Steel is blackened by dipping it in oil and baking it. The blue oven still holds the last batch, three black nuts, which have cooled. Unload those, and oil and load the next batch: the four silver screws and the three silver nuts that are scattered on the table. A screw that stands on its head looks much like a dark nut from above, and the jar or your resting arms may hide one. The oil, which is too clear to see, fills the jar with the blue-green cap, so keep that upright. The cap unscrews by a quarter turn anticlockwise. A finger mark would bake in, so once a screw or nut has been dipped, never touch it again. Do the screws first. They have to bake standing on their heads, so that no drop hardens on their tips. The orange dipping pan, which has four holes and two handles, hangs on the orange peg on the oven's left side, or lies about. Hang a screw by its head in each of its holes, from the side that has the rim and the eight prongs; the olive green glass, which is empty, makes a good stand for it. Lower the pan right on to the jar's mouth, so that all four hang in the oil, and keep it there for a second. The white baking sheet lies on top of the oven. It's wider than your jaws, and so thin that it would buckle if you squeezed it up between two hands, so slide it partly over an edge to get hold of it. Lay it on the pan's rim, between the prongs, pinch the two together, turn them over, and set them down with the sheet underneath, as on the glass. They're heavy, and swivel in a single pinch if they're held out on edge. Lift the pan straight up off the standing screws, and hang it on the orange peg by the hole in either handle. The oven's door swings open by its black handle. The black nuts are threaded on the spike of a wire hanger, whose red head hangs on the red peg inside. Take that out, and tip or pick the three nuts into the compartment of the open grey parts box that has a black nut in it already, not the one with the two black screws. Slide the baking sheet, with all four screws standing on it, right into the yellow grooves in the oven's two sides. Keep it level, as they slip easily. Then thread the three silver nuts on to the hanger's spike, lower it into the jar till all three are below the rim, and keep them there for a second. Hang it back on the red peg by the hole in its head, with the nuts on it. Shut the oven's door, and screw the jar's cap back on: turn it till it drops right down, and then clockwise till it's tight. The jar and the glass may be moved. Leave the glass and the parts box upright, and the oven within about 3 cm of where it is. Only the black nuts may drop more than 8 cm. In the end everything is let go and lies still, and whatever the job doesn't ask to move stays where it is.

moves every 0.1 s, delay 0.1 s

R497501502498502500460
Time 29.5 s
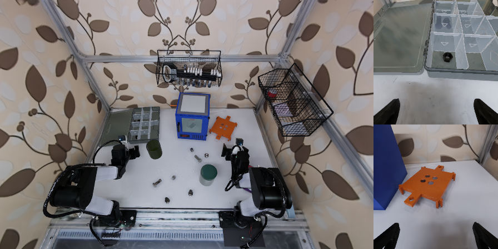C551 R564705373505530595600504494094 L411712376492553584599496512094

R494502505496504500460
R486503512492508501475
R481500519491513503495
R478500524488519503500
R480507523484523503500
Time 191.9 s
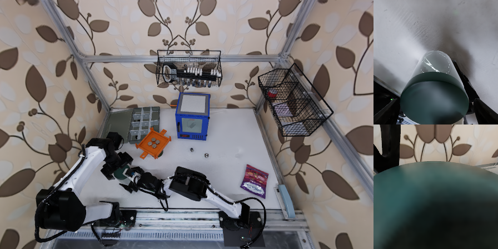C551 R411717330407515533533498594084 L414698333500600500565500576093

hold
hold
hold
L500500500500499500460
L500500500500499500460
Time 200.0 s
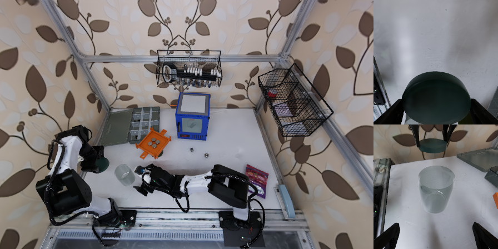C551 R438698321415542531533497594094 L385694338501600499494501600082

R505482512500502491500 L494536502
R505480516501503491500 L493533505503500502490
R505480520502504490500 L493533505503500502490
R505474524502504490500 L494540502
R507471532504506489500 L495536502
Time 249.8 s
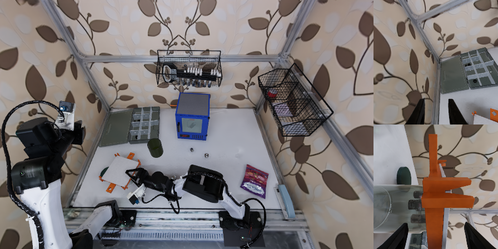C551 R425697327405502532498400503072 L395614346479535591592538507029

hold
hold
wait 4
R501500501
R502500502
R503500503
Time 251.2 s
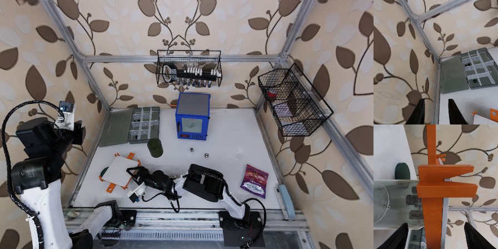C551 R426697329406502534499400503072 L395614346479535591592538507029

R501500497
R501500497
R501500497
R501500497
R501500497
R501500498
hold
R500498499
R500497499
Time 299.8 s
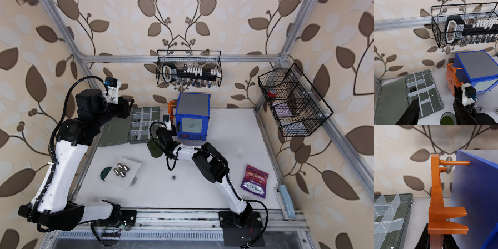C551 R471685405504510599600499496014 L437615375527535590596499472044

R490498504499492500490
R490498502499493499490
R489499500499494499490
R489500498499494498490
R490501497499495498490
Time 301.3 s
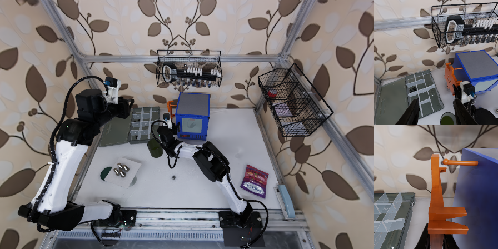C551 R470686407499512599600499501014 L437615375527535590596499472044

R498497498
R498498499
hold
hold
hold
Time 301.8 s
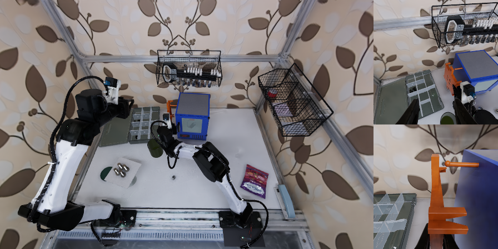C551 R469685407499511599600500501014 L437615375527535590596499472044

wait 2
R501500500
hold
R501499499501502500490
R501499499501503500490
R501499499501503500490
R501500499501503499490
R501500499501503499490
hold
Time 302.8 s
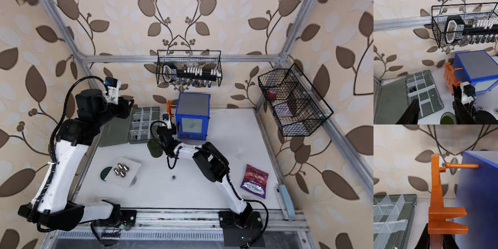C551 R469684407499510599600500501014 L437615375527535590596499472044

hold
R501502501
R501503501
R500505501
R500507500
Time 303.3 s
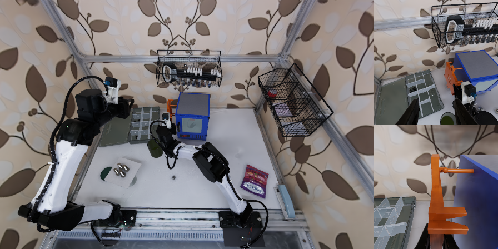C551 R470683407501509600600500499014 L437615375527535590596499472044

R500507500
R499507500
R499507500
R499506500
R499506500
R499506500
R499506500
R499506500
R500503500
hold
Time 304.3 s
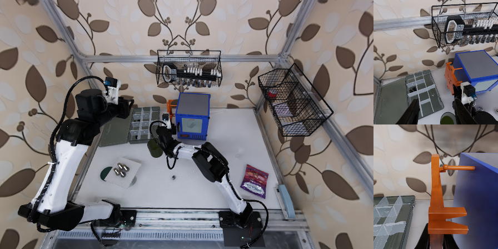C551 R469684407502509600600499499014 L437615375527535590596499472044

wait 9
R502500500
R504500500500502500490
R506500500500503500490
R508500500500505500490
R510499500500506500490
R512500499500507500490
R513500499500507500490
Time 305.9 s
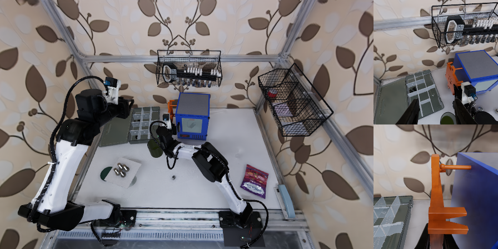C551 R471684407504509599600499496014 L437615375527535590596499472044

R510500499500506500490
R510501499500506500490
R510502499500506500490
R508502499500505500490
R506502499500504500490
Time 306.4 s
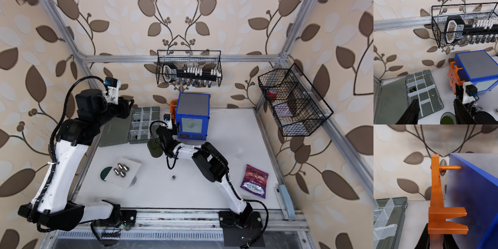C551 R474684407510509599599499490014 L437615375527535590596499472044

R505502500
R504502500
R503502500
R503502500
R502502500
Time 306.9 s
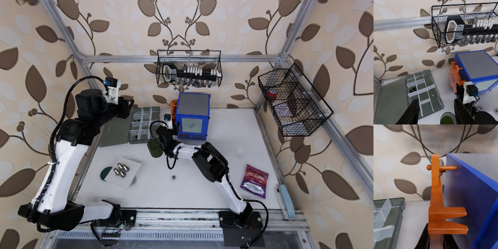C551 R474684407513508599599498487014 L437615375527535590596499472044

R501502500
R501503500
R500502500
R500502500
R500503500
R500503500
R500503500
R500503500
R500503500500499499514
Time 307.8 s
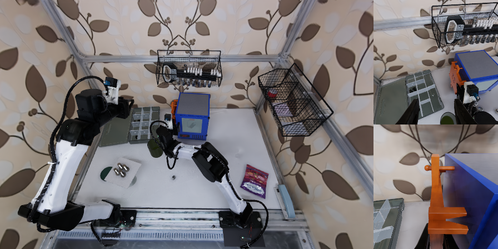C551 R475684407513508599599499487014 L437615375527535590596499472044

R500502500500499499511
R500502500500499499509
R500504500
R500506500498500497500
R501505500498500497500
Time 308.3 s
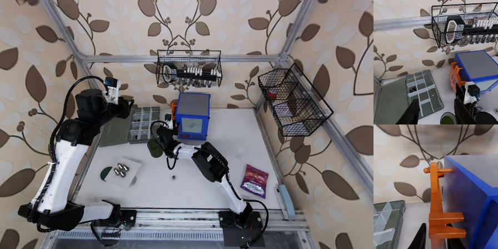C551 R475683406513507599599501487025 L437615375527535590596499472044

R500505500498500497500
R500505499498500497500
R500505495498500497500
R500504492
R498502486
R496497481
R495491476
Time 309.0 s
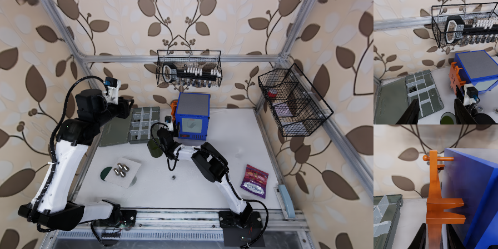C551 R475688405513510599599496487025 L437615375527535590596499472044

R496484475503500503500
R498475473504500505500
R499468472504501507500
R503465472501499508500
R507466472497498508500
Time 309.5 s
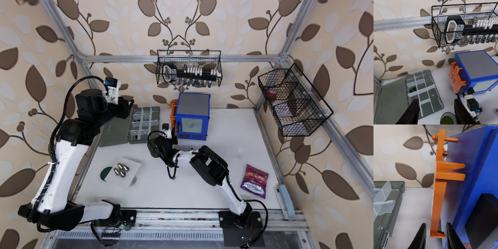C551 R474692395512512599599491489025 L437615375527535590596499472044

R511471478490496507500
R512476484484494506500
R510484490478494505500
R510491493474494504500
R512492494472496505500
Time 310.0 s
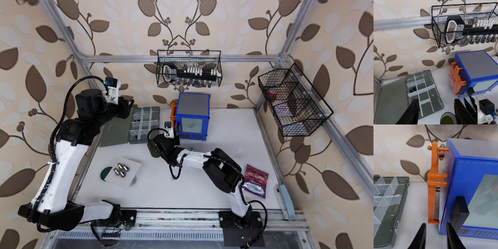C551 R476684387505530595600494497025 L437615375527535590596499472044

R518491491471498505500
R521488485472501506500
R520486482475502506500
R518486482479503506500
R515486486480504505500
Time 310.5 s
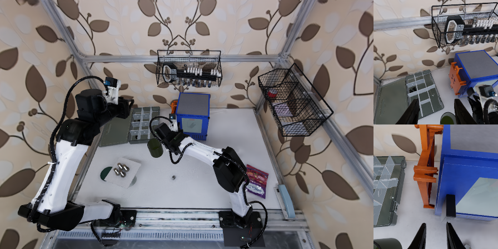C551 R481683385504559581600496498025 L437615375527535590596499472044

R513483491480505505500
R508484497483505505500
R506497499484505503500
R505510498484504500500
R504510497486503499500
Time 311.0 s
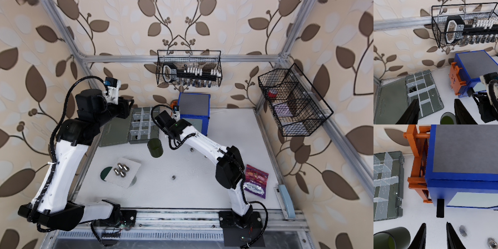C551 R483677386504572570600501494025 L437615375527535590596499472044

R504504497491503500500
R505499495494502501500
R504497496497502501500
R503496498498502501500
R502495500
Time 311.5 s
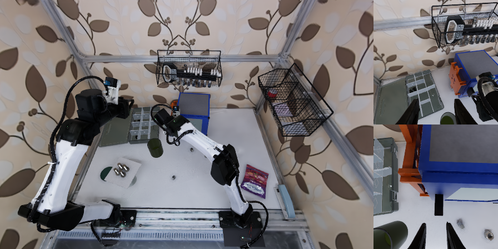C551 R484679385506577564600499492025 L437615375527535590596499472044

R501496501
hold
R501502500
hold
hold
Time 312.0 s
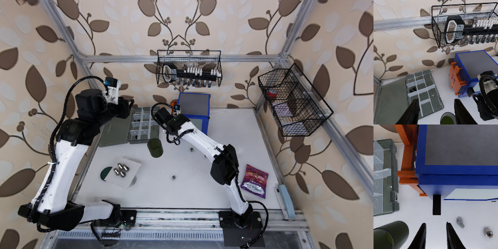C551 R484678385506577563600500491025 L437615375527535590596499472044

hold
hold
R500502504500500500510
R501505507500500499510
R502509511499500499506
R502511513499500498500
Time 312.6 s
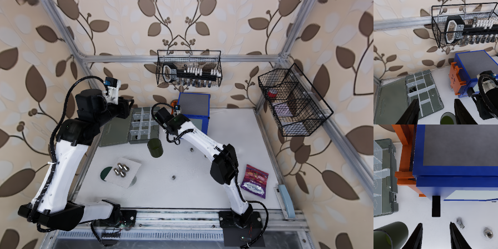C551 R485679386507578562599499490034 L437615375527535590596499472044

R501509513
R500506509
R499503507
R498502507
R498504508
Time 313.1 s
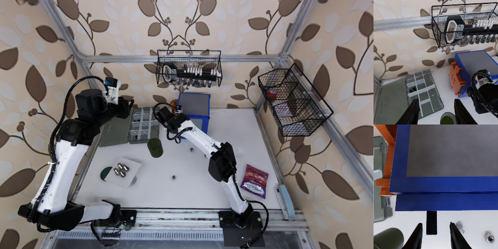C551 R486683389509579561599498488034 L437615375527535590596499472044

R498507509
R498509509
R498508507
R498505504
R498503502
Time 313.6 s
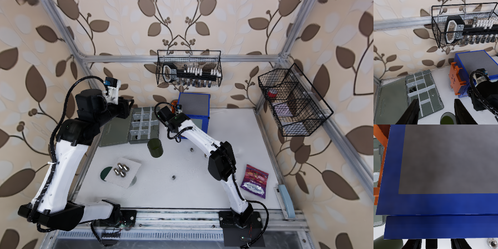C551 R486684392508578562599498488034 L437615375527535590596499472044

R498503501
R498503501
R499503501
R499503500
R499502500
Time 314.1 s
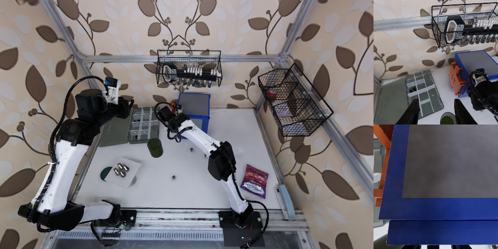C551 R486685392508578562599498489034 L437615375527535590596499472044

hold
hold
hold
hold
R500499500500501499466
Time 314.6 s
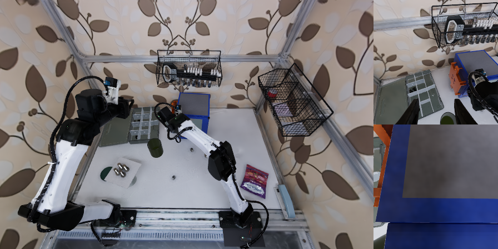C551 R486685392508578562599498490034 L437615375527535590596499472044

R500499500500501499466
R500499500500501499486
R503499500500501498489
R503499500500501498489
R503499500500501499489
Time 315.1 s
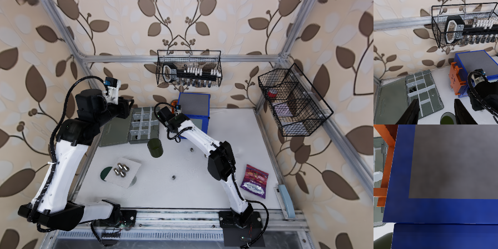C551 R485685392507578562600499490012 L437615375527535590596499472044

R503499500
R503499500
R503499499
R503499499
R502499499
R503499499
R502500499
R502499499
R502499499
R503500500
R503499500
R502499499
R502499499
R502500496500498499490
R502500493500496499490
R504500485500490499490
R504500478500485499490
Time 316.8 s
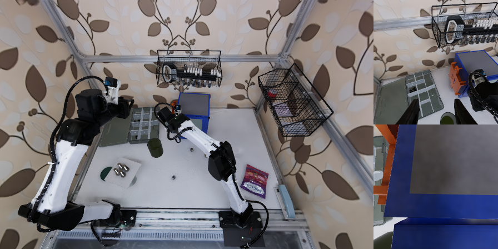C551 R485685391506578562600499492012 L437615375527535590596499472044

R506500470500480499490
R508500468501477499490
R511500465501475500490
R513500465500474500490
R516500467500474500490
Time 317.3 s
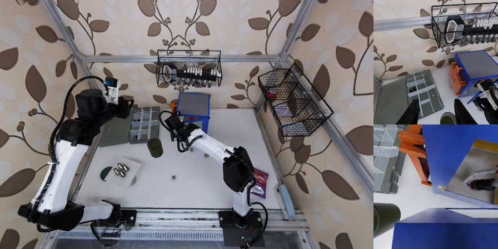C551 R487685379488578562598498521012 L437615375527535590596499472044

R518500467500474500490
R521501467500473499490
R524501468500473499490
R526501469499472500490
R528501470499472500490
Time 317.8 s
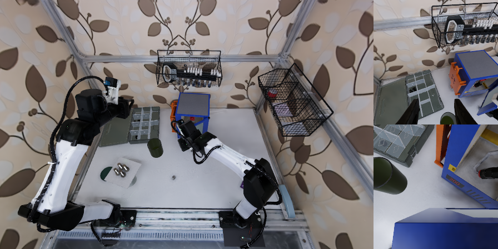C551 R495685364466578553583498556012 L437615375527535590596499472044

R531501472499472500490
R533501474499471500490
R534501476500471500490
R536501478500471500490
R537501482500471501490
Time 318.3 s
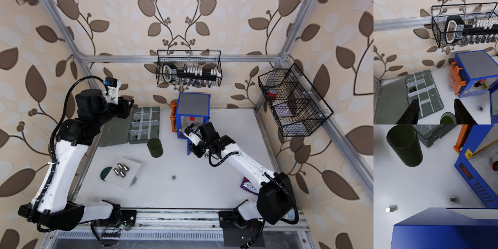C551 R508685354450579536557499582012 L437615375527535590596499472044

R537501484500472501490
R538501487500472502490
R538501490500472502490
R536501493499474502490
R531501496499477502490
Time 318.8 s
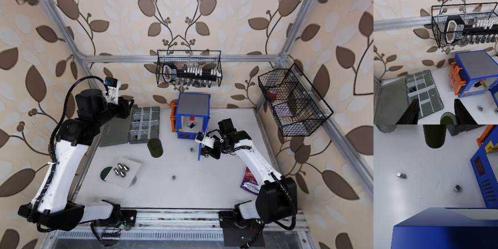C551 R522685350441579518527499596012 L437615375527535590596499472044

R526501498499481502490
R516500499499488503490
R513500500499490503490
R511501501499492502490
R511501503500492502490
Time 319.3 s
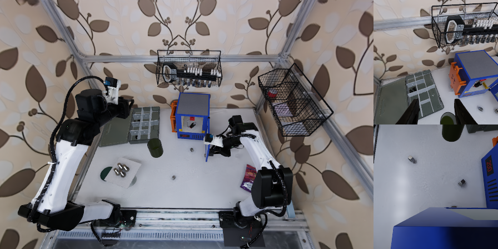C551 R531685349439579505506499600012 L437615375527535590596499472044

R510501503499493503490
R510501503499493503490
R509501502499493503490
R508501502499494503490
R506501502499496503490
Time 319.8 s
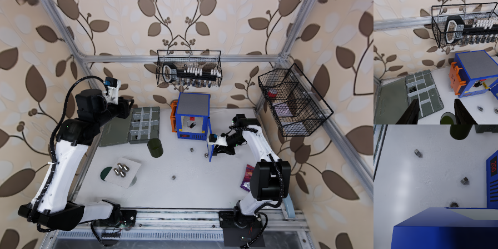C551 R536685349439579498495499600012 L437615375527535590596499472044

R503501502499497503490
hold
hold
hold
hold
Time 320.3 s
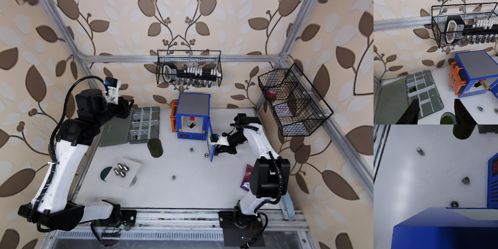C551 R537685350439579496492499600012 L437615375527535590596499472044

hold
R498501501
R498501501
R497500501
R497500501
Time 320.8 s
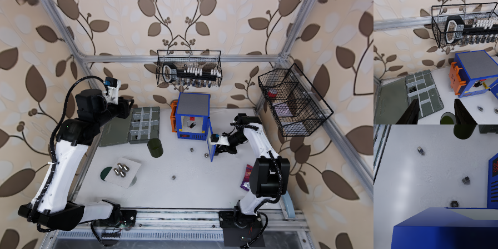C551 R537685350439579496491499600012 L437615375527535590596499472044

R497500501
R497501501
R497501501
R497501501499501502539 L500500500500500500506
R497500501499501502539 L500500500500500500506
R497500500500501502529
R495495498
R495493498
R495492499
